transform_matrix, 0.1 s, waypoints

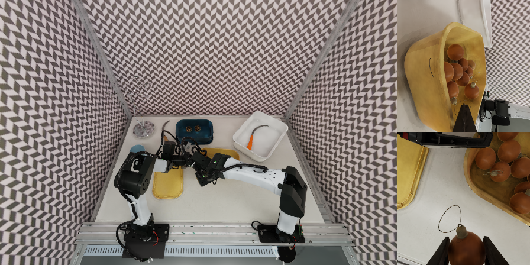R 220 39 120, 27 13 -95, 46 -89 1, 36. L 336 74 77, 16 -94 -31, -18 -34 92, 0. Camera -111 64 882, 63 1 -78, 1 -100 0
right matrix: 0.844 0.464 0.269 0.220 0.444 -0.886 0.132 0.039 0.299 0.008 -0.954 0.120; gripper: 0.036
left matrix: 0.971 -0.175 0.162 0.336 0.095 -0.340 -0.936 0.074 0.219 0.924 -0.314 0.077; gripper: 0.000

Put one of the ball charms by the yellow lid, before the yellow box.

right matrix: 0.866 0.409 0.287 0.199 0.389 -0.912 0.127 0.049 0.314 0.002 -0.949 0.122; gripper: 0.031
left matrix: 0.979 -0.120 0.162 0.332 0.106 -0.377 -0.920 0.077 0.172 0.919 -0.356 0.065
